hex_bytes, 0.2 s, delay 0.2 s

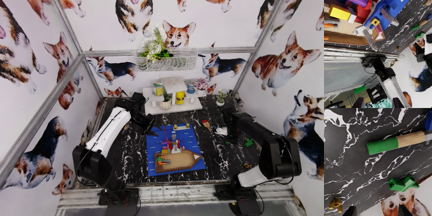R 422 763 418, 40 92 7, 49 -28 83, 41. L -29 608 380, 68 72 -9, 58 -46 67, 31. Camera 863, -1 75 66, 100 2 0

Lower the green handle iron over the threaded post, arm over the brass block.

7A88FE89A8AE7D28F98907FC8078037F97FC800ABA
